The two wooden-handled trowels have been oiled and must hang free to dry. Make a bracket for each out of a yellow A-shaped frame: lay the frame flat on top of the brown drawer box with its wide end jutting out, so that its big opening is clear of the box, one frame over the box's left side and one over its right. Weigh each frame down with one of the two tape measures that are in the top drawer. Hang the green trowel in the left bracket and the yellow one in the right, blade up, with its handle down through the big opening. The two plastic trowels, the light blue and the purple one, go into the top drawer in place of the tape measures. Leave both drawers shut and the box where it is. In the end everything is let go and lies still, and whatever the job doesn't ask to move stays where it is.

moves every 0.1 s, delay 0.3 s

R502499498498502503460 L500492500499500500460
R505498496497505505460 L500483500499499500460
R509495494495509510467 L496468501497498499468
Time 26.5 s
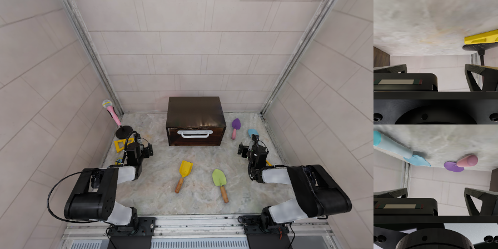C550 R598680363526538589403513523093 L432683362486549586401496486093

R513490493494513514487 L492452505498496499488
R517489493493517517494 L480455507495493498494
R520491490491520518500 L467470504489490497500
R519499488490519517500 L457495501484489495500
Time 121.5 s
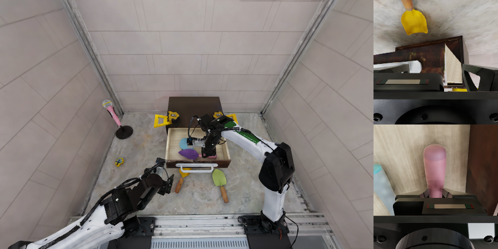C550 R524671336476597491488488401022 L476660311530559575407500538085

R499500500500500501527 L500500500500500499460
R499500500500500500522 L500500500500500500460
L500500500500500500460
L500500500500500500464
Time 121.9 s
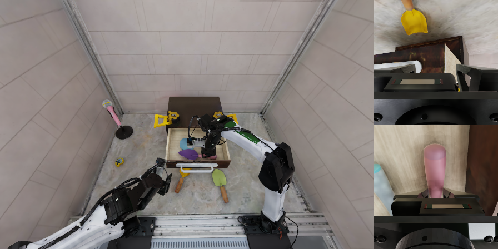C550 R523670336476596490488487401036 L476660311531559575407500538056

L500500500500500500485
hold
hold
hold
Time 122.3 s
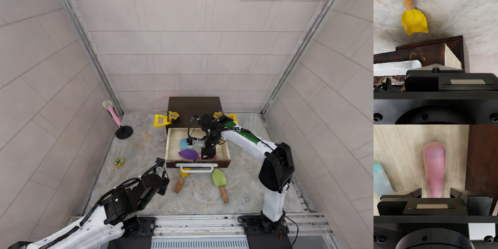C550 R523670336475596490489487401047 L476660311531559575407501538000

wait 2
R501490501502500502500
R500480501505500504500
R500465501508500507500 L508504501
R500451501511500510500 L516508503
R500450501511500510500 L516509504
R502445500512500512500 L516508508
R504447500512501512500 L516505512502496497500
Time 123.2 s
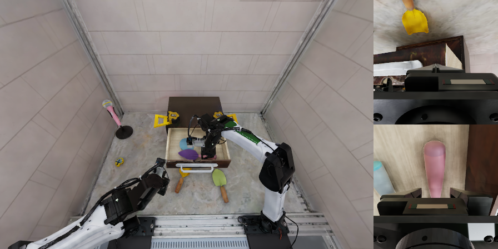C550 R523668336474596492489489401047 L477661310531559574408501539000

R506446499512501512500 L519503514503497497500
R518451500511508510500 L515503521503497497500
R530456501509515508500 L511500527504497497500
R530469502506515506500 L507496525504498496500
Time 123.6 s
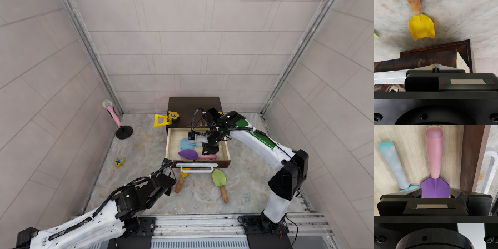C550 R522655336465594502489498401047 L483665312531562572408500540000

R535484501502517503500 L505494531506500496500
R539496501499520501500 L506493537508502495500
R535501502499518500500 L505496533508502496500
R537497503501519500500 L506494537510502496500
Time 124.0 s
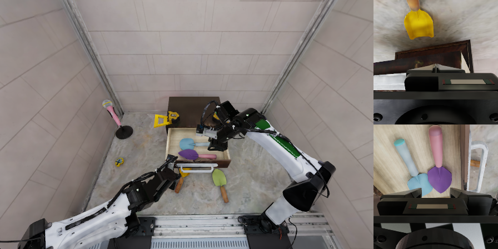C550 R528642336459590513479505402047 L485667318529561574407500536000

R538494502502520500500 L506492542512503496500
R535494503502518500500 L505488540512502495500
R538494503502519500500 L505487543513502494500
R540496502502520500500 L506485545514502494500
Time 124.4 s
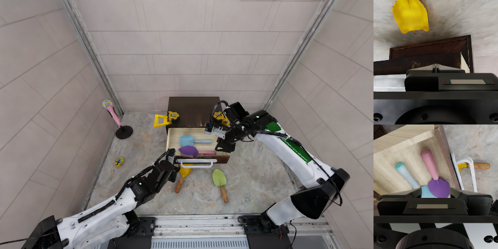C550 R539643335462591516461500408047 L485669329530557576407501536000

R536499500501518500500 L506485541514502494500
R539498500502520500500 L506483544515502494500
R541497501503521501500 L506478548516502493500
R536498501503518500500 L506477542515501494500
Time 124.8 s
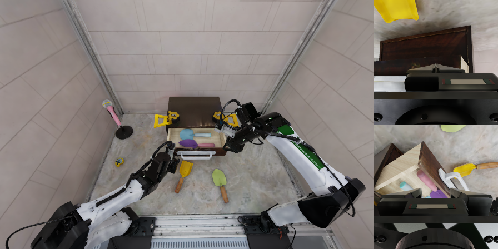C550 R550642336466591522444499417047 L485671340531552579407501536000

R539497502505520500500 L506474546516501493500
R541498502505521501500 L506471549518501493500
R535499502505518500500 L506472543516501493500
R538498503506519501500 L505471541516501494500
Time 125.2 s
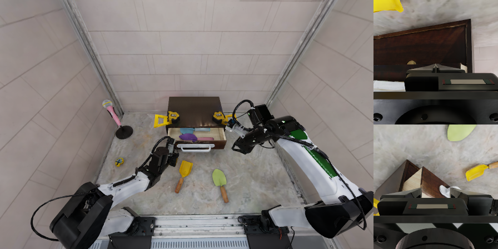C550 R559642335470592527431499427047 L485673349533548582407501537000

R539498504508520501500 L505471540515501495500
R533499503507517501500 L504472535513500495500
R536497504508519501500 L504473533512500496500
R539497505509520501500 L503474529511500496500
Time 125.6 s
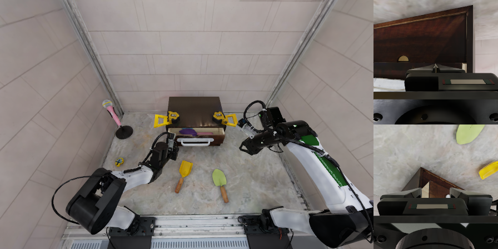C550 R570643335475591533419498441047 L485672359535541584407502537000

R533499504508517500500 L502477524509500497500
R534498504508517500500 L501479523509500497500
R531497505509516499500 L501479521508500498500
R534498504508516499500 L500481521508500498500
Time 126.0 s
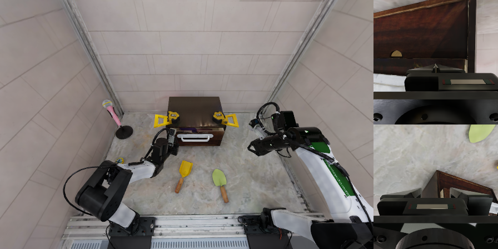C550 R583644335481590540408498461047 L486671366535537586407502538000

R532498504508515499500 L500481518508500498500
R527497504508513499500 L499483515507499498500
R522498504507511499500 L500483513507499498500
R519497503507509498500 L500483513507499498500
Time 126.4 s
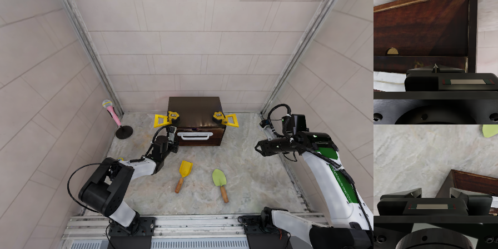C550 R589644335486588545404499472047 L486670368536536586408502538000

R517496503507508498500 L500483513507499498500
R515497503506506498500 L500483513507499498500
R515497503506506498500 L499484512507499498500
R515497503506507498500 L499487508505499499500
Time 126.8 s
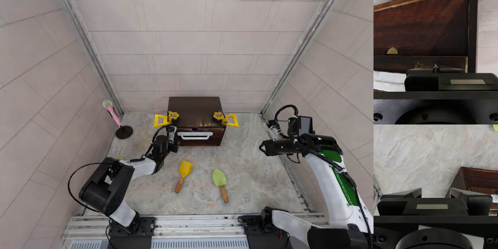C550 R595644335490587548402498481047 L486670369536536586408502538000

R516498502506507498500 L499492504503500499500
R514497502506506498500 L499498501
R511496502506505497500
R508496502505503497500
